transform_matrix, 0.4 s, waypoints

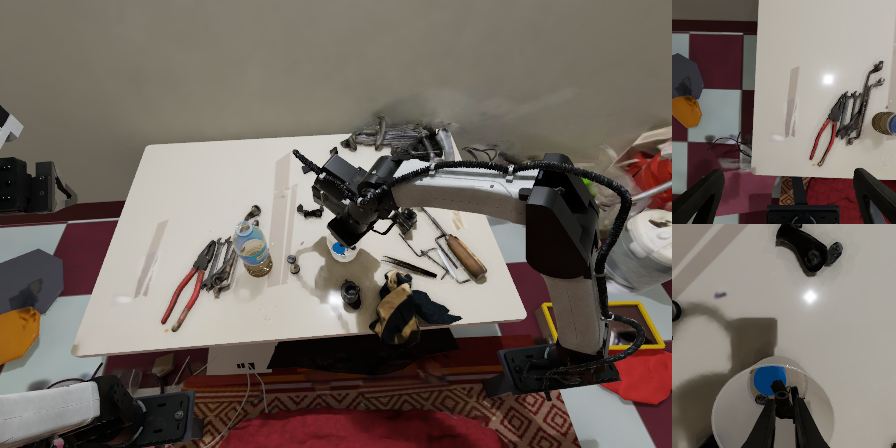R 312 -24 57, 22 19 -96, 64 -77 0, 14. L 273 445 307, 45 -1 -89, 0 -100 1, 94. Camera -77 43 691, 55 -7 -83, -12 -99 0
right matrix: 0.733 0.642 0.223 0.312 0.614 -0.766 0.189 -0.024 0.292 -0.002 -0.956 0.057; gripper: 0.014
left matrix: 0.893 -0.003 0.451 0.273 0.000 -1.000 -0.006 0.445 0.451 0.005 -0.893 0.307; gripper: 0.094

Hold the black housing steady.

right matrix: 0.730 0.643 0.232 0.309 0.614 -0.766 0.191 -0.022 0.300 0.003 -0.954 0.046; gripper: 0.024
left matrix: 0.893 -0.004 0.451 0.272 -0.001 -1.000 -0.006 0.445 0.451 0.005 -0.893 0.307
